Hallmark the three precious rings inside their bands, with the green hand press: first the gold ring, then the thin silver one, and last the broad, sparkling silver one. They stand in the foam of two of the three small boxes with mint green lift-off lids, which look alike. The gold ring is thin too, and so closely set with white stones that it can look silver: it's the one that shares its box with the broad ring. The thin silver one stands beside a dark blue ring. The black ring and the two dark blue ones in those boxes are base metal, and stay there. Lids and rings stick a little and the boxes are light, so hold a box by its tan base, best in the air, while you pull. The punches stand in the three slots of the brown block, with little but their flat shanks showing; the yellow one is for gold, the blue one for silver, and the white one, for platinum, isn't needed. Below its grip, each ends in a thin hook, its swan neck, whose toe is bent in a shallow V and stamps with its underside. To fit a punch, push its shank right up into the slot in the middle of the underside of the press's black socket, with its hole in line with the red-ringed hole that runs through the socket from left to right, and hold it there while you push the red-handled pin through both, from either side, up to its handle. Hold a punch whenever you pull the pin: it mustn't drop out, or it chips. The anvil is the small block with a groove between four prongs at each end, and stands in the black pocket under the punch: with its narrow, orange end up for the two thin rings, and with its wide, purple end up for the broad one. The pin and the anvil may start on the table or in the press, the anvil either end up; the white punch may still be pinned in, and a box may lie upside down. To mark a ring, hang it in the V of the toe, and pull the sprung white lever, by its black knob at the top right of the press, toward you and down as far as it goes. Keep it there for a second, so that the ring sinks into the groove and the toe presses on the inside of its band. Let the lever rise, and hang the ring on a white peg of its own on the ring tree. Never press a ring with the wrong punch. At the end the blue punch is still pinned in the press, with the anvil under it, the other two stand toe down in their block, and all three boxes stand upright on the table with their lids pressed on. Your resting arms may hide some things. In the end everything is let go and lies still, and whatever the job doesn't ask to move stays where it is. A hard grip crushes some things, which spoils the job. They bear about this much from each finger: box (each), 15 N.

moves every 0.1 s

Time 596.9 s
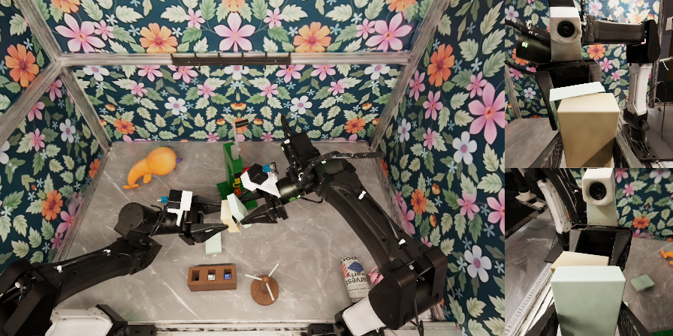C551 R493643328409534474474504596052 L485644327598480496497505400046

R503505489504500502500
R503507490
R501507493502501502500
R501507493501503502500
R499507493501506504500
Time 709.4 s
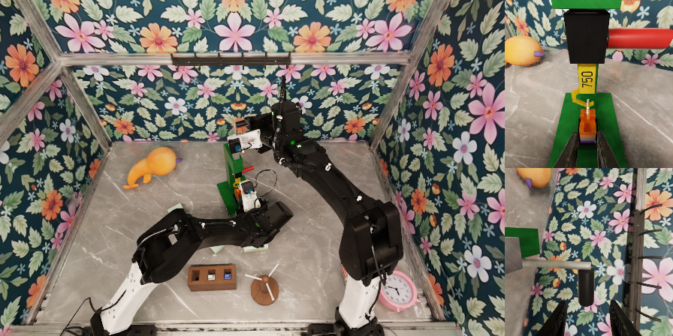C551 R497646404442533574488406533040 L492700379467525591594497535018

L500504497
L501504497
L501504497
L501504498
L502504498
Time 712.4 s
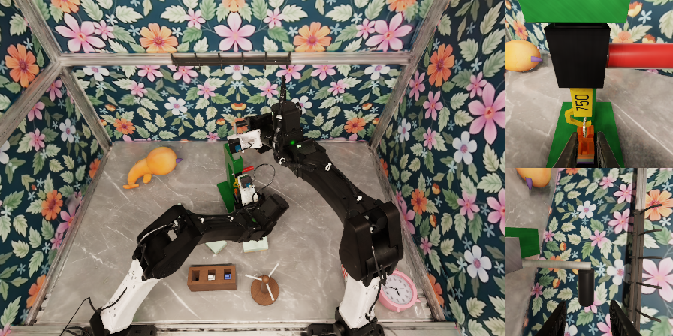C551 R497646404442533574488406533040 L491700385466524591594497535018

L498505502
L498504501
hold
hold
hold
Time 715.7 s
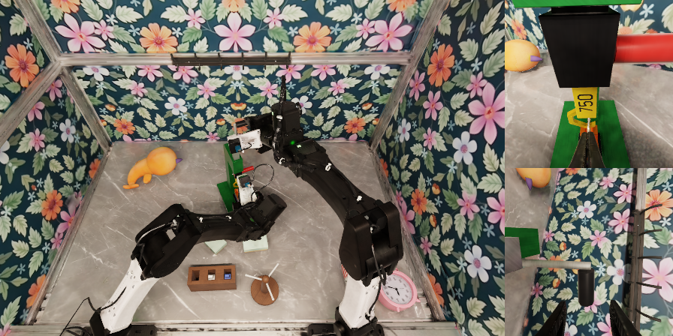C551 R497646404442533574488406533040 L490700386467525591594500534001

L502495501
L502497501
L502498501
L502499501
L502499501
L502499501
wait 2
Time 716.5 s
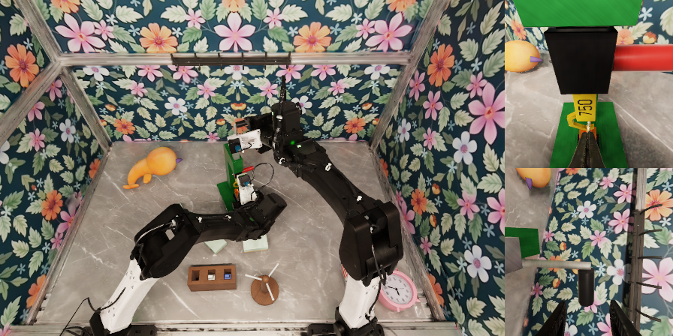C551 R497646404442533574488406533040 L490699386467525591594498534001

hold
hold
hold
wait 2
L504501501
L507500503
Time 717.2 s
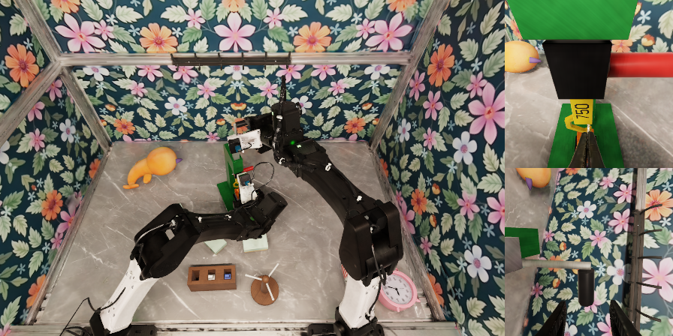C551 R497646404442533574488406533040 L491698386468524591594496534001

L510501504
L510507503
L509515502497499504500
L509519501497499505500
L505524496496498506500
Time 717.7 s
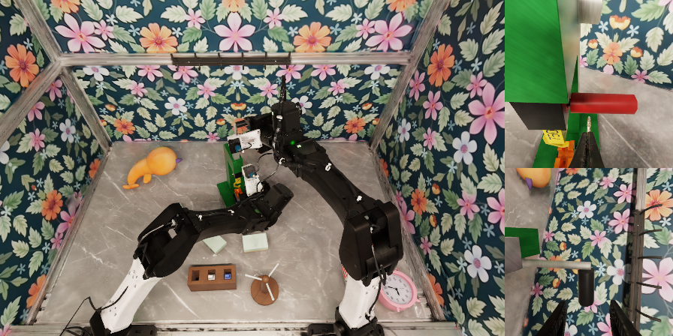C551 R497646404442533574488406533040 L496693390469524592594492534001

L500526492496498507500
L503525482495499507500
L507522473495500506500
L515520464491505507500
L519519458488510507500
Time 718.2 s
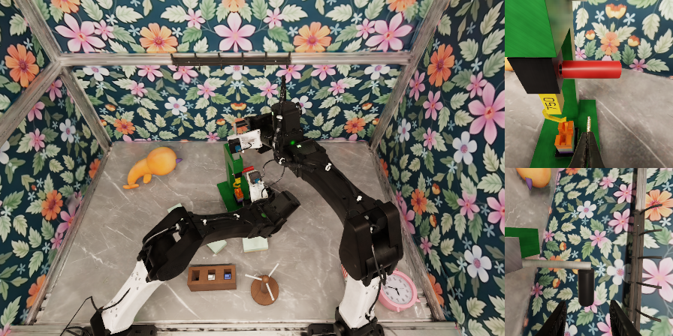C551 R497646404442533574488406533040 L500696383471528592595497531001

L515512448482518509500
L509503439477524508500
L507492431474529507500
L512485428474533505500
L513491425474536506500
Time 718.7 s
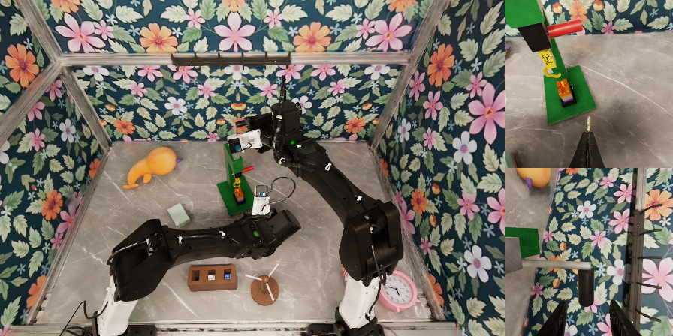C551 R497646404442533574488406533040 L505690360499549587600504499001

L511501421473539508500
L509507421473541509500
L508507421473542509500
L507504421474543507500
L507503421475543506500
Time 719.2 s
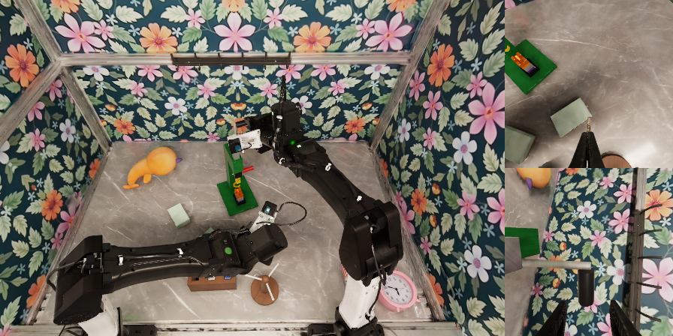C551 R497646404442533574488406533040 L509684336532569564589500455001

L505504421476544505500
L504505421477544504500
L501511422478542504500
L499514424480540503500
L496524431483535504500
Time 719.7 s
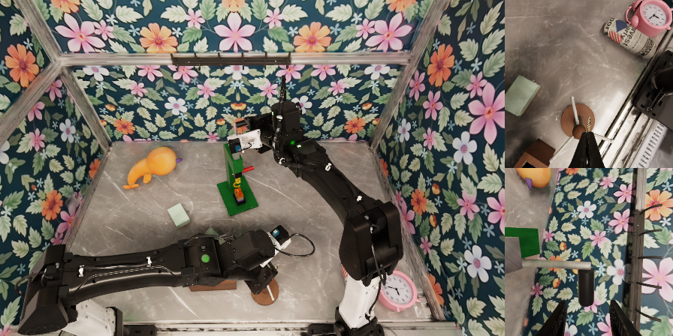C551 R497646404442533574488406533040 L512680309557580519553482417001

L492530438485531504500
L494530452488523504500
L498525464491517502500
L504523476494511501500
L506528483496507502500
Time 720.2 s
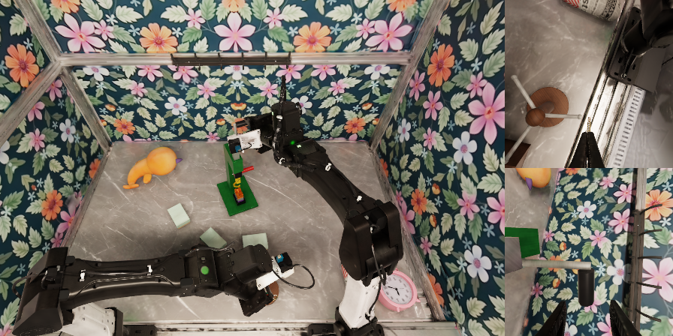C551 R497646404442533574488406533040 L511686296557582498534474410001

L504527488497505503500
L502525490497504504500
L499520492498503503500
L499516493498502503500
L498516493498502503500
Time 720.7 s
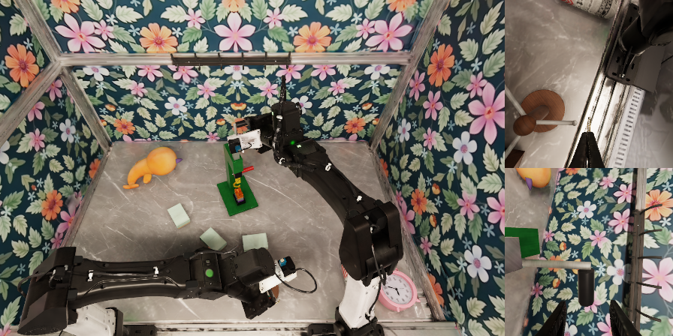C551 R497646404442533574488406533040 L513689295557582496533473409001

L497516493498502503500
L497515493498502503500
L498511496498501503500
L500505498
hold
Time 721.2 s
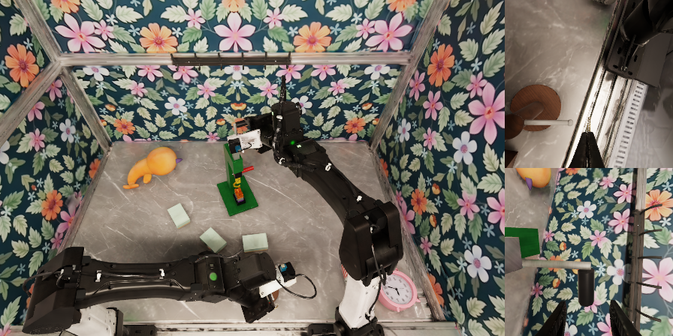C551 R497646404442533574488406533040 L512693293554584493532472409001

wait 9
L500500503500500499500
L500501506
L500502508500501498500
L499503508
L498504508
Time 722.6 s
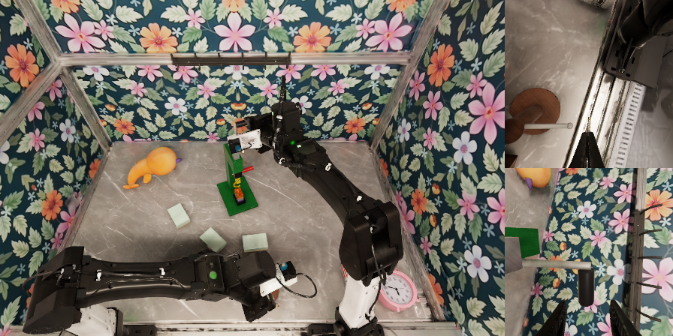C551 R497646404442533574488406533040 L513692293555583493530471409001

L497505506
L497505503
L497505503
L497505503
L497505503
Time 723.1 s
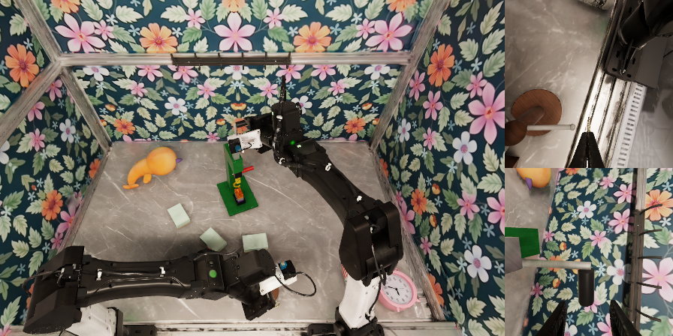C551 R497646404442533574488406533040 L513693294556583492530471409001

L497504503
L498502502
hold
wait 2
L499501502
L499501504
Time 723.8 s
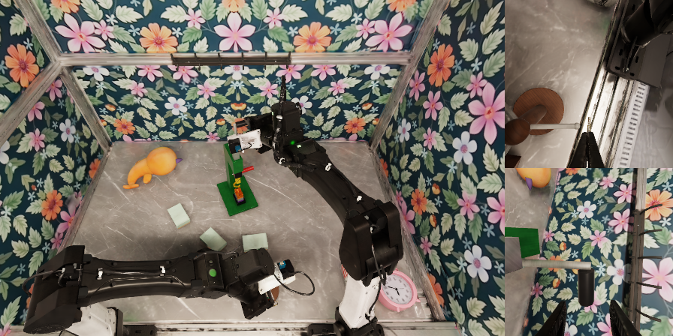C551 R497646404442533574488406533040 L512694295555583492530472409001

L498502506
L498502506
L499502503
hold
hold
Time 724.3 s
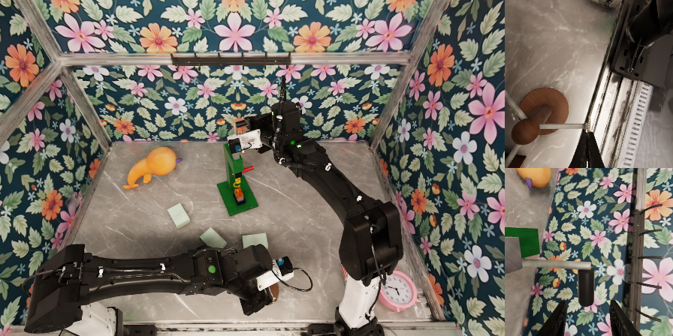C551 R497646404442533574488406533040 L511694297556583493530472409001

hold
L499501503
L498502505
L497503508
L497504508
L497504508
L497503507
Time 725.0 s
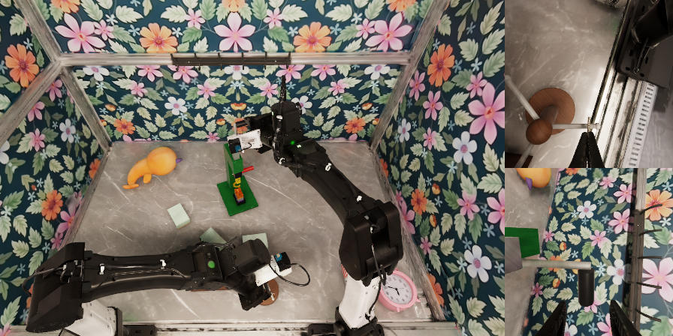C551 R497646404442533574488406533040 L510695300556583493531472409001

L498503505
L499502502
hold
hold
hold
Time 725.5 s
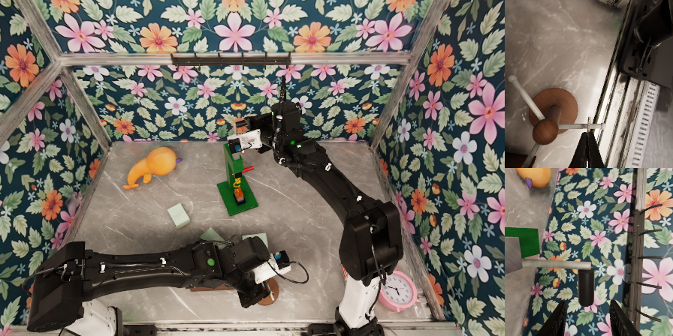C551 R497646404442533574488406533040 L510695301556583493530472409001

R502502496494500506495 L500501500499500500514
R505504493488501513495 L500501500499500500511
R507505488478501524500 L500501500499500500507
R508506483471501532500
R508505480467501536500 L497495500
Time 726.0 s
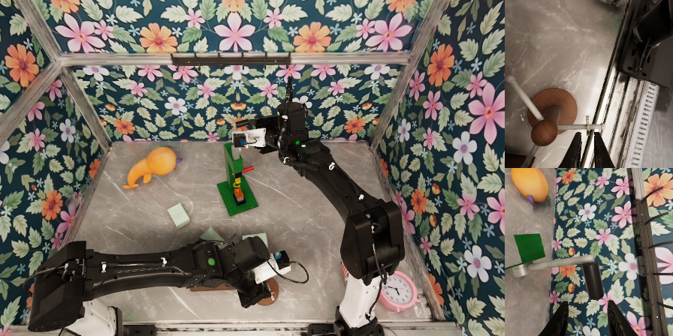C551 R499648404438534571504411546036 L510695301556583492530471409012

R507500477467501539500 L493490501
R506496478468501539500 L488483503
R506495480469501539500 L484476504502499500500
R505495483470501538500 L484469515507494499500
R505497485470501538500 L487466527513489497500
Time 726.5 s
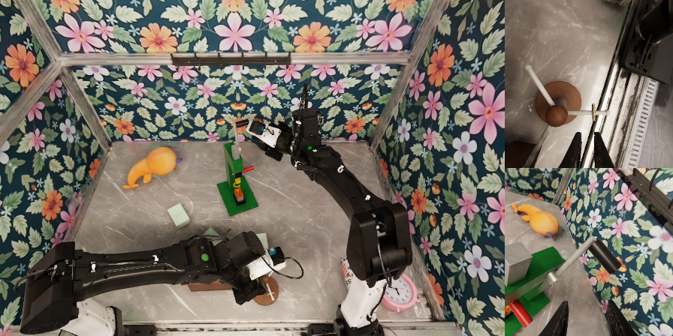C551 R503653400427532561543451576036 L506692303555583494532472410012

R504499486470500537500 L490466546520480495500
R503498486470500536500 L491466561526473494500
R503500487470499535500 L494470572530468492500
R503504487468498535500 L494475577533464491500
R503509488467497534500 L493481578534462490500
